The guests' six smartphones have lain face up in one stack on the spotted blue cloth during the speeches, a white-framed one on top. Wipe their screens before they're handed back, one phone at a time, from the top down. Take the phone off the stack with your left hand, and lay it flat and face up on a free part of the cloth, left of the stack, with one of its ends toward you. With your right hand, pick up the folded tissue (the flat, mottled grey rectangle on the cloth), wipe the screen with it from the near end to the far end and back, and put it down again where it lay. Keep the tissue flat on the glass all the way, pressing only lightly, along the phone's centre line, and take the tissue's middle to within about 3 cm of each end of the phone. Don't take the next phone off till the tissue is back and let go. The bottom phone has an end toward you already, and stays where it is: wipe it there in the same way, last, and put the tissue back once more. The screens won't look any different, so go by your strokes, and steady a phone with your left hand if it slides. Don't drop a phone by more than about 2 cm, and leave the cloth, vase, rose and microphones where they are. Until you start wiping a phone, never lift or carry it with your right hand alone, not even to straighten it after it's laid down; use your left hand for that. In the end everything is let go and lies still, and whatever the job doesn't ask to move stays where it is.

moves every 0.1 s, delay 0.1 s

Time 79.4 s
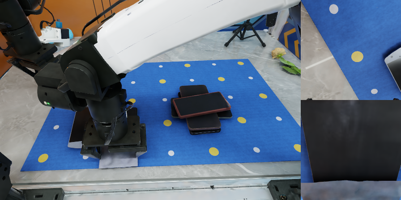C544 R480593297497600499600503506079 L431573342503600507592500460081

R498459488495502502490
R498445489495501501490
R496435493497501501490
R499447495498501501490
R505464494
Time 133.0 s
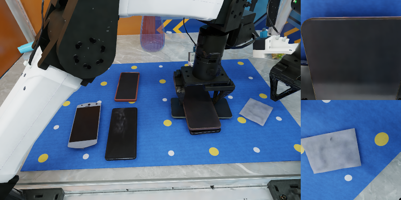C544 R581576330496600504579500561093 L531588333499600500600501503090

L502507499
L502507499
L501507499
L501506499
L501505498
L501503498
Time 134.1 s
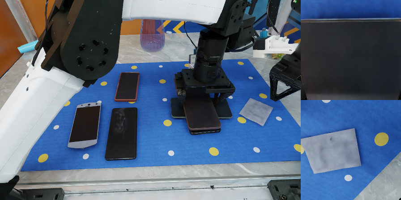C544 R581576330496600504579500561093 L531590333500600499600500503090

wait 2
L500499501500500500482
L500499501500500500482
L500499501500500500490
L500499501500500500491
L500499501500500500491
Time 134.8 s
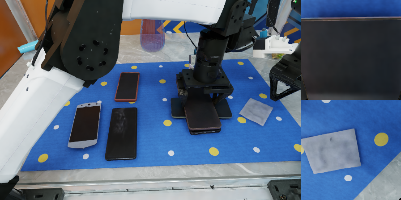C544 R581576330496600505579500561093 L531590333499600499600501503082

L500499501500500500491
L500488501
L500477501
L494466508500501500490
L486459515500503499490
L484467512500504500490
R493503501501497501500 L475481521499506502490
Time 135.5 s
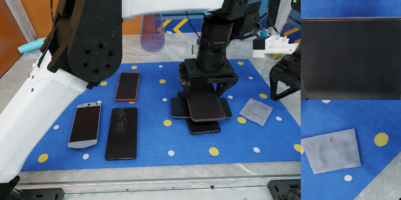C544 R581576330496600505579500561093 L531582336501600500600499502082

R486506501502493502500 L470489528499508502490
R481508501503490503500 L470491533500510501490
R479514499503488503500 L470494537501511500490
R479518497502487503500 L471495537501512500490
R479520498503486503500 L473496536501513500490
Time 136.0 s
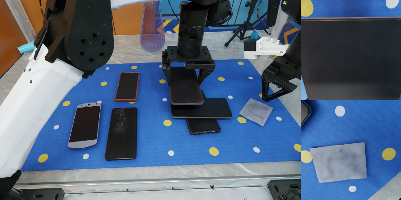C544 R575579331493600507572500570093 L520581348499600498600501496082

R485522499503490503500 L473497536502514499490
R491524499502495502500 L473497537502514499490
R494526499 L473496537502513499490
R496519499 L479506532502512499490
R497512499 L483512523501510500490
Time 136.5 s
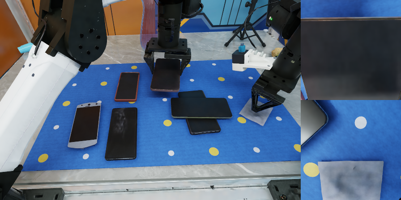C544 R571586331491599508566500575093 L509583362500600498599500485082

R499507499 L488516515501509500490
R499506496 L492517513501508500490
R499506494 L496512510502506499490
R499506493 L499509508502504499490
R500505494 L499507507502503499490
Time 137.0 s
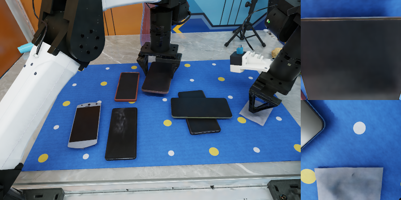C544 R570587331490599509566500575093 L506590365498600497597501478082

R500503496 L499506507503502499490
R500502498 L498508505
L497508505
L498504506503501499490
L499501507503501498490
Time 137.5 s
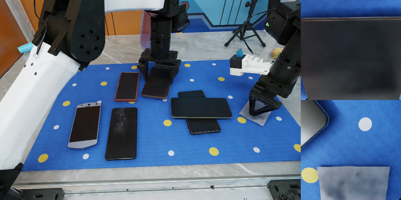C544 R570588331490599508566500576093 L506594365498600496597501477082

L498501506503501499490
L498500505
L497499505
L497498504
L497498504
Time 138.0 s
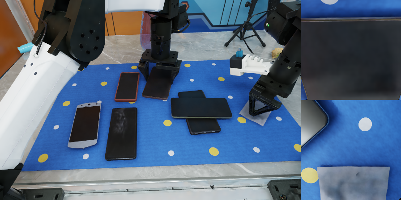C544 R570588331490599508566500576093 L506595365499600497597501477082

L497498504
L497498504
L497498504
L497498504
L497498504
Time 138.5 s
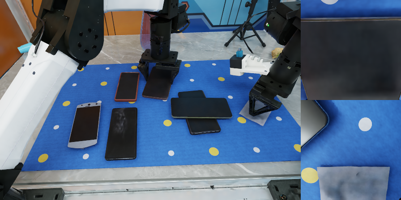C544 R570588331490599508566500576093 L506595365499600497597500476082

L497498504
L498498504
L498498503
L499498503
L500498501
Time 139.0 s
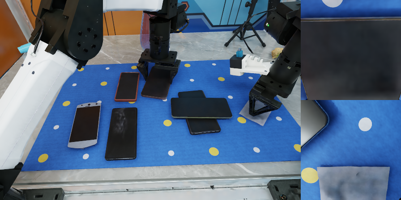C544 R570588331490599508566500576093 L505595366499600498597500475082

hold
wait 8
L500499501500499500514
L500499501500500500509
L501499500500500499505
L504499497
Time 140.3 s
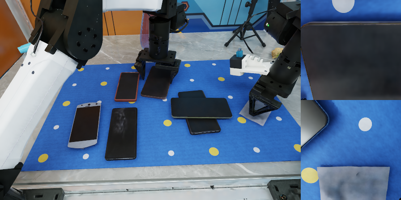C544 R570588331490599508566500576093 L504595367497600500597503476090

L504499496498500498500
L504499495498500498500
L503499495498500498500
R500505500 L503490496
R501510500 L502481496
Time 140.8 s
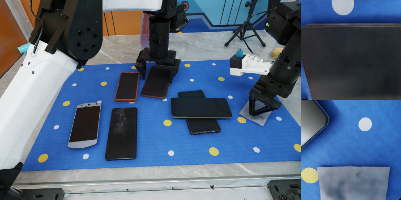C544 R570588330490599508566500575093 L505595367498600500597502476090

R501513501 L502471498500501498500
R501511502 L501468497
R501508505 L498470495500501499500
R501506505 L497474494
R501504504 L496483493
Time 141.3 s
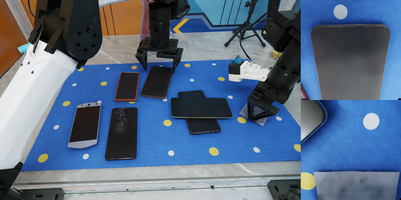C544 R571592330490599507566501575093 L506585368501600502597500476090

R502504503 L498485495500501500500
R502505503 L498487496500501499500
R502505503 L499486497501501499500
R501505502 L499486497
R501505502 L499487497501501499500
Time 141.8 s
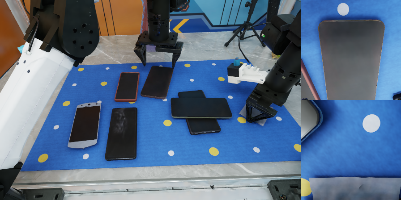C544 R571594330490599507566501575093 L505580368502600504597499476090

R502505502 L499487497
R502504502 L500487497501501499500
R501502503 L499490497
R501501503 L500493498
R501501503 L500495498
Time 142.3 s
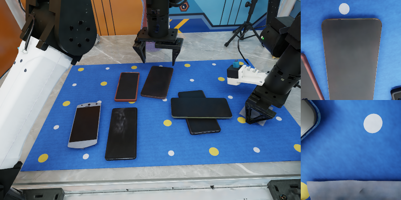C544 R571595330490599507566501575093 L505578368503600505597498476090

R501501503 L500495498
R501501503 L500496498
R501501503 L500496498
R501501503 L501496499
R501501502 L501497499
R501501502
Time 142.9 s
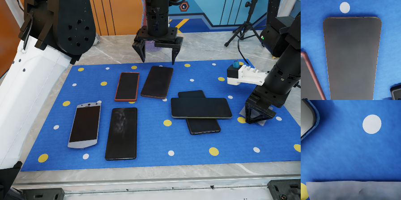C544 R571595330490599508566501575093 L505577367503600505597498476090

hold
hold
hold
R501501499500500500477
R501501499500500500477
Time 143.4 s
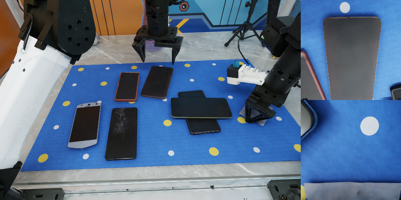C544 R571595331490599509565500576084 L505577367503600505597498476090

R500501498499499500487
R500501497499499499492
R500501497499500499493
R500501497499500499493
R501490497 L491500496
R501478497 L483500492501501500500
R499466500 L472499485501503500500
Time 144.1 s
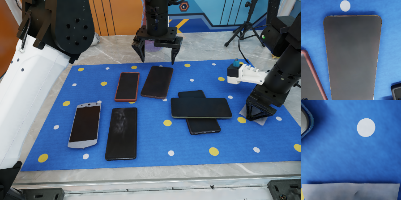C544 R571594331490599507565501576078 L501576363501600502597499475090

R497455502 L466498488503504499500
R496454504 L468500493503504498500
R486465503500506500490 L468503494504504498500
R478477503499512500490 L467506492503505499500
R472484505499517500490 L465507488502505500500
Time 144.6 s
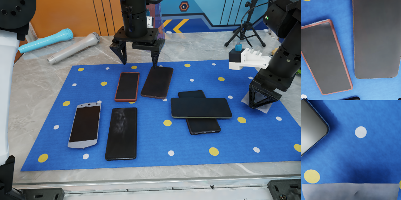C544 R567584333489599509566500575078 L488574356502600504596499471090

R470488509500520500490 L464505488503505499500
R470489513501523500490 L463504487503505499500
R469489516502524500490 L463505486502506500500
R467488518503525500490 L463505487502506500500
R465488519503525501490 L463507486502506501500
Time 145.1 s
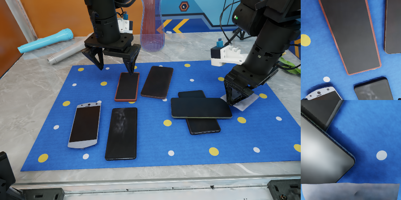C544 R554584334492599506579503561078 L472572349503600506594499466090

R466488519504524501490 L463508485501506501500
R464488520504526501490 L467507487501506501500
R461488522504527501490 L471507489501506501500
R466488520505524501490 L479508492500505501500
R465488519504524501490 L488509496499504501500
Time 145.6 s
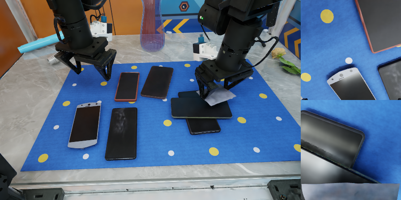C544 R539584338493600507592503540078 L459571342503600508592500462090

R464488519504525501490 L495510499
R467488518504522501490 L498511500
R466489517504523501490 L498511499
R465488517504525501490 L498511499
R468488516504522500490 L498511499
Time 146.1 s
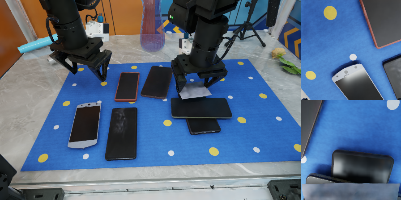C544 R523583344494599510599504515078 L458571342503600508591500459090

R466488515503523500490 L499509500
R467489514503524500490 L499507501
R471489514503522500490 L500505501
R474491511503521499490 L500505500
R479492510502520499490 L500504499
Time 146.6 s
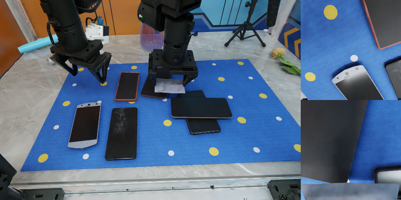C544 R510584347495599511600506495078 L458573343503600507591500459090

R480493510502519499490 L500502499
R483494508502516499490
R490496506503512498490
R495498504503508498490
R498499503503505498490
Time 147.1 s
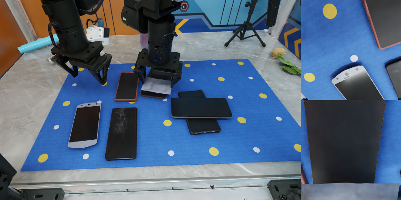C544 R504586349497599510598505480078 L458573342503600507591500459090

R498499504504503499490
R498500505504503499490
R497501505504502499490
R498503504504502498490
R499502503503502498490
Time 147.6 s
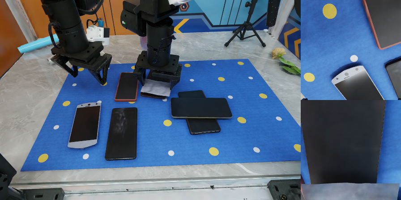C544 R503588349497599510597505478078 L458573342503600507591500459090

R500499502503502498490
R500497503503502498490
R500496503503501499490
R500496503503501499490
R500495503504501499490
R500496502503501499490
R500496501
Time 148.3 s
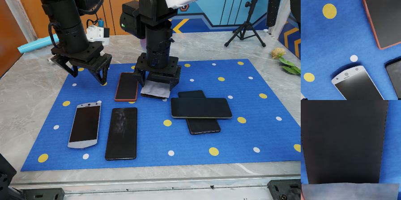C544 R503589350499599512597504477078 L458573342503600507591500459090

R500496501
R500496501
R500496501
R499496501
R499496500
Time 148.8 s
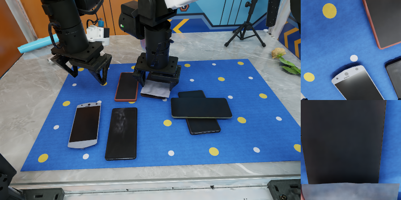C544 R503588350499599513597504477078 L458573342503600507591500459090

R499496501
R499497501
R499497501
R499497501
R499497500
R498502501
R498506501
R497509501
R498510499
R499512498
R500515498
R500517497
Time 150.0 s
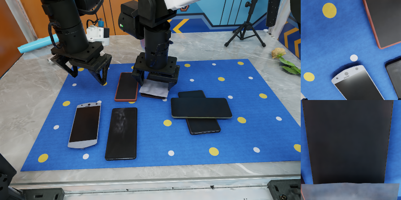C544 R502589351497599514597506477078 L458573342503600507591500459090

R500519498
R500519497
R501517497498500498490
R502517496498500497490
R503517496497500497490
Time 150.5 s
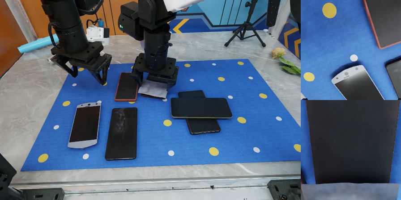C544 R501590351496599516597507477078 L458573342503600507591500459090

R503516496497500497490
R503516496497501497490
R503515496497501497490
R502511497498500498490
R501505498
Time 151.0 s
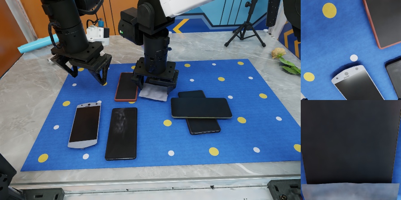C544 R502593351498599514597505477078 L458573342503600507591500459090

R501503499
R501503499
R501503499
R501503499
R501503499
R501502499
R501502499
R501502499
R501502499
R501502499
R506500510499502499490
R511497522499503499490
R511497527
R512497532
R511498530
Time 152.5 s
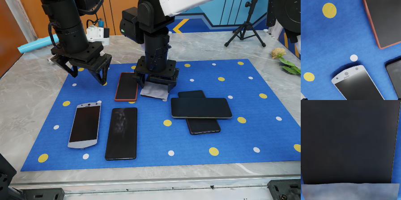C544 R504593356499599513596504474078 L458573342503600507591500459090

R509498527
R508497526
R509498528
R510498528
R510498528
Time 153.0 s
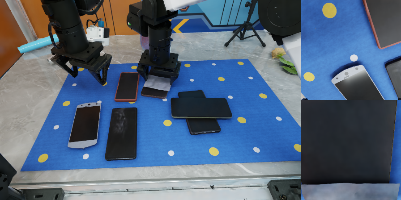C544 R506593364500599513596504474078 L458573342503600507591500459090

R510498528
R510497528
R510498528
R510498528
R511498528
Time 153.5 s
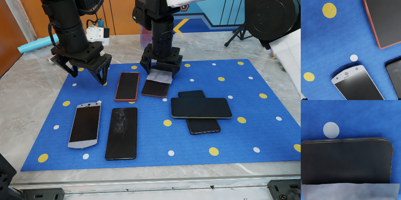C544 R508593373499599513596504474078 L458573342503600507591500459090

R511498528
R511498527
R511498526
R511498524
R511498523
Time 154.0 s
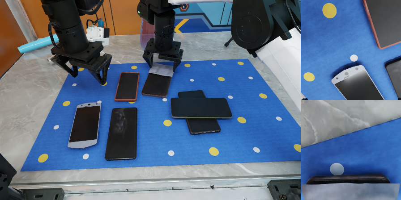C544 R510593382499599513596504474078 L458573342503600507591500459090

R510498517
R508498510
R501491497502498501490
R495483487504496502490
R494484481503497502490
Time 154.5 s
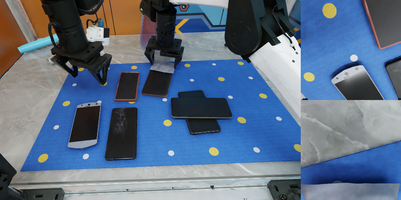C544 R511593385498599514597505474078 L458573342503600507591500459090

R492484481503498502490
R488484484503498502490
R487484482503499503490
R487484481503500503490
R488484479502501504490
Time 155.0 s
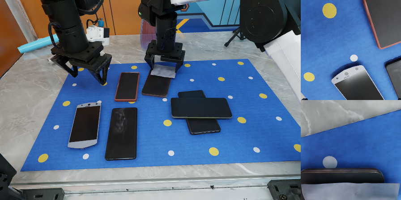C544 R510593377500599514597503477078 L458573342503600507591500459090

R487484479502501504490
R487484480502501504490
R487484480502501504490
R487484480502501504490
R487484479501501504490
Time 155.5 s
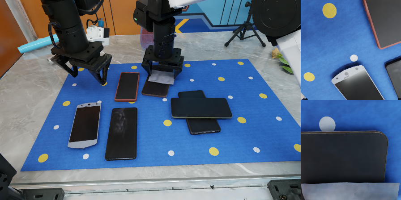C544 R508593368500599515597503478078 L458573342503600507591500459090

R487484479501501504490
R487484479501501505490
R487484478501501505490
R487484478501501505490
R487485479501501504490
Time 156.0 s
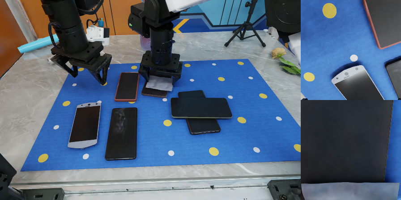C544 R506593360500599515598503478078 L458573342503600507591500459090

R487484479501501504490
R488485479501502505490
R488485478501502505490
R488485478501502505490
R489485484501501504504
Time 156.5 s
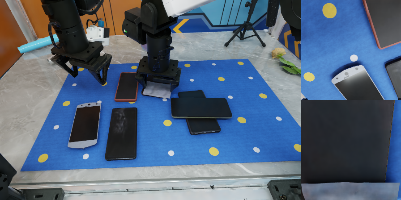C544 R504593352500599515597504478078 L458573342503600507591500459090

R491485491501501504490
R493474496500501504493
R495463497500501504493
R495448497499501503493
R494434500
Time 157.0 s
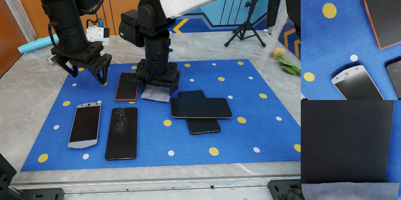C544 R503589350500599513597503477078 L458573342503600507591500459090

R494430501501501503490
R499436497
R503452494
R504468493
R504477493
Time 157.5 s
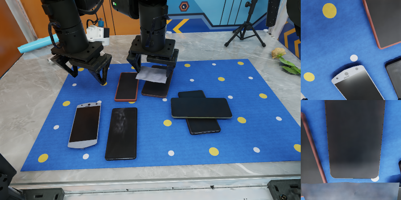C544 R501576351500599513597503477078 L458573342503600507591500459090

R501478496
R498477499502500503490
R497477499502500503490
R497478500502500503490
R498483500502500503490
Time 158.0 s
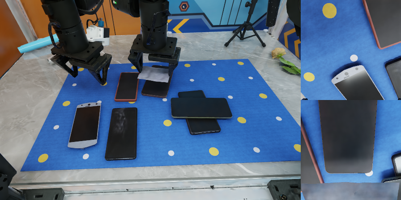C544 R502574350500599512597503477078 L458573342503600507591500459090

R500489500
R500495500
hold
R499502501
R499502501
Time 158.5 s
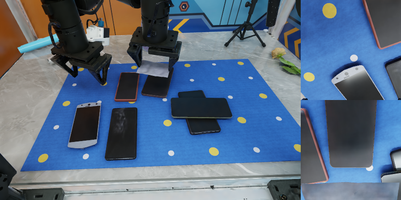C544 R502570349499599513597504477078 L458573342503600507591500459090

R499502501
R499502501
R499502501
R499502501
R499502501
R499502501
R500502501
R509503498500497499490
R518504495500493499490
R532506491500487499490
R539502490501482500490
R536499495502482501490
R535500496502480501490
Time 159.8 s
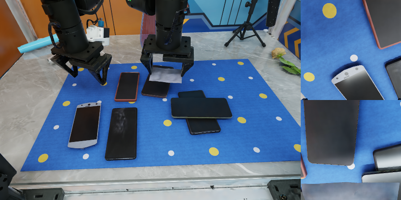C544 R513573345500599511599502488078 L458573342503600507591500459090

R534504494502478501490
R534507492501479500490
R536506492501479500490 L507500499501503500500
R536505492502477501490 L515500497501506500500
R534505492502478500490 L517500497501508500500
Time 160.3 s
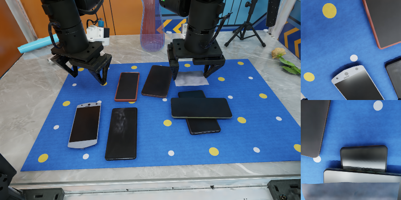C544 R528574342497599511599502510078 L459573342503600507591500458090

R536505491501477500490 L527499497502512500500
R536506491501476500490 L534500497502516500500
R535508490501478500490 L535500497502516500500
R537508488501477500490 L537500497502518500500
R537507488501476500490 L538500497503518500500
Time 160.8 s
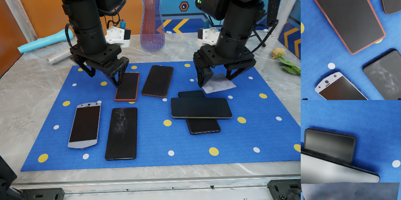C544 R544576338495599512595501532078 L472573340504600507581501442090

R534507489500477500490 L536500498503517500500
R535508488500476499490 L537500497503518500500
R536509486500475500490 L537500498503519500500
R535509486500477500490 L535500498503518500500
R535509486500476500490 L537501496503519501500
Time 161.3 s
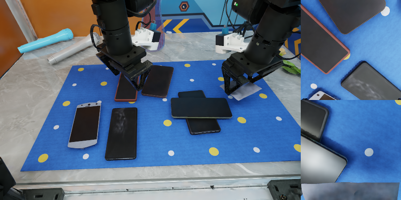C544 R560578335493599511585500552078 L488572338507599508565502424090

R535510485500474500490 L539501496502520501500
R531511485499475500490 L535501496502518501500
R523521487499479500490 L535501495502519501500
R513528490499483501490 L531501494502518502500
R508533490498486501490 L531501494501518502500
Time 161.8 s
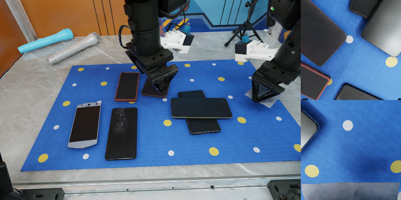C544 R572583331493599509572499569078 L503572337510599509545503411090

R504523495499491502490 L520502495501513502500
R501519499500493502490 L514503496500511502500
R499517499500496502490 L511502496500509503500
R499519497499497502490 L514502497501509502500
R499518495498498502490 L514503496501509502500
